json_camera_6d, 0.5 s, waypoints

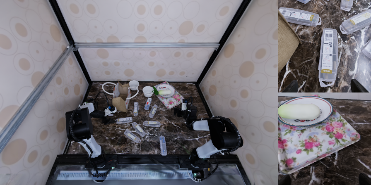R 342 127 967, -6 -35 93, 100 -5 4, 95. L -195 192 897, 75 29 60, 22 74 -63, 71. Camera 892, 1 -64 -77
{"right": {"position": [0.342, 0.127, 0.967], "rotation": [-0.029, -0.935, -0.353, 0.998, -0.048, 0.045], "gripper": 0.095}, "left": {"position": [-0.195, 0.192, 0.897], "rotation": [0.630, -0.601, -0.491, 0.216, 0.743, -0.633], "gripper": 0.071}}

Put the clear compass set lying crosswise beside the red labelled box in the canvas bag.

{"right": {"position": [0.342, 0.127, 0.967], "rotation": [-0.029, -0.935, -0.353, 0.998, -0.048, 0.045], "gripper": 0.095}, "left": {"position": [-0.182, 0.211, 0.905], "rotation": [0.493, -0.619, -0.612, 0.156, 0.755, -0.638], "gripper": 0.070}}
